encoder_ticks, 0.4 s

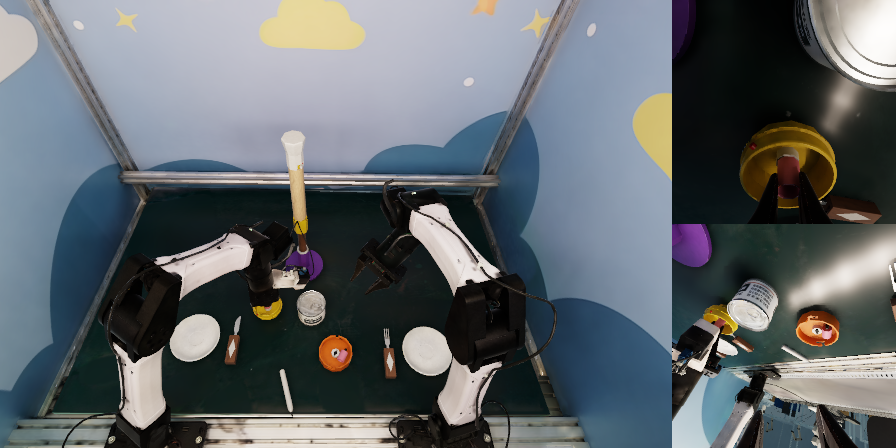R joints 15 103 94 -85 -35 48, 277 -130 191, -22 53 -82, -60 -73 -32, 38. L joints -32 113 83 -60 1 42, 304 105 55, -2 0 -100, -96 -26 2, 17. Camera -125 -53 885, 64 -2 -77, -1 -100 2
2221,3221,3115,1078,1654,2594,38,1686,3339,2995,1368,2058,2524,17

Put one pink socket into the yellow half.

2221,3221,3115,1078,1654,2594,39,1690,3339,2992,1373,2056,2587,12
